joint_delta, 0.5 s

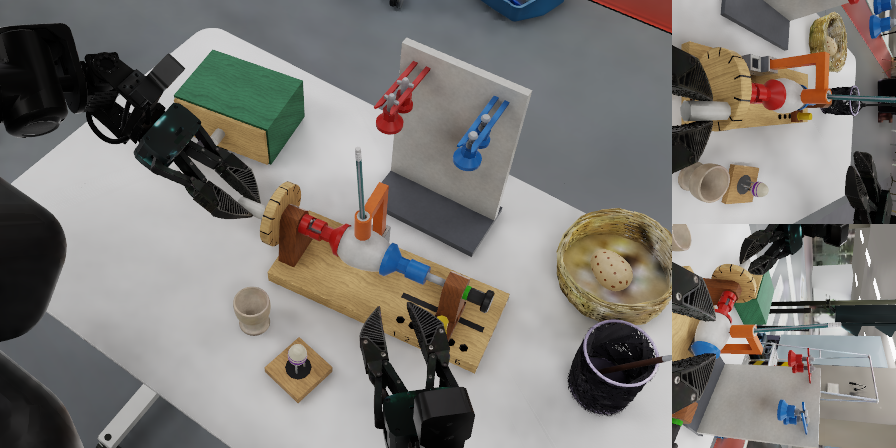R joints -12 -67 59 -110 -43 -29 -4, 418 -117 177, 70 70 -10, 71 -71 0, 31. L joints -45 57 -63 -82 39 -2 -54, 470 149 118, 11 -85 -52, -99 -14 1, 18. Camera 18 -325 967, 47 34 -81, 59 -81 0

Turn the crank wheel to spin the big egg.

R500500500500500500500501 L454415506652477471438482
